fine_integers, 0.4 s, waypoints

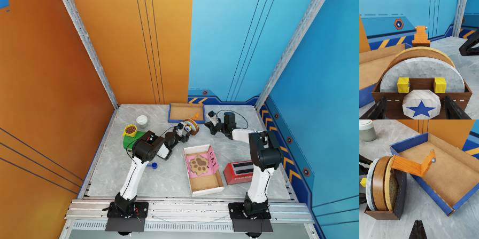R 490 -129 91, 57 68 -47, 77 -64 1, 0. L 477 2 61, 78 -62 -4, -62 -78 -1, 70. Camera -123 40 882, 64 1 -77, 1 -100 0
48967,-12871,9092,-21424,-10177,-12984,0,47659,248,6081,18766,-6681,18019,6996

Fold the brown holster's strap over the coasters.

48915,-12825,9096,-21396,-10143,-12949,0,47579,58,5529,18949,-6680,17791,6963
